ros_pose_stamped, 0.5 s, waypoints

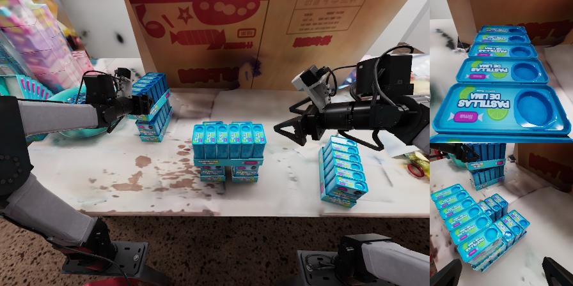R 289 -165 258, 53 69 -49, 80 -60 2, 91. L 477 314 179, 90 -13 -41, -13 -99 2, 81. Camera -81 -3 564, 67 5 -74, 5 -100 -3
right_pose: {position: {x: 0.2893, y: -0.1651, z: 0.2579}, orientation: {x: -0.769, y: -0.393, z: -0.454, w: 0.219}}
right_gripper: {position: 0.0915}
left_pose: {position: {x: 0.4772, y: 0.3138, z: 0.1794}, orientation: {x: 0.839, y: -0.051, z: 0.540, w: 0.046}}
left_gripper: {position: 0.0811}

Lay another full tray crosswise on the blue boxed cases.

right_pose: {position: {x: 0.2838, y: -0.2555, z: 0.2179}, orientation: {x: -0.874, y: -0.190, z: -0.439, w: 0.085}}
right_gripper: {position: 0.0920}
left_pose: {position: {x: 0.4832, y: 0.3141, z: 0.1974}, orientation: {x: 0.817, y: -0.053, z: 0.573, w: 0.044}}
left_gripper: {position: 0.0618}
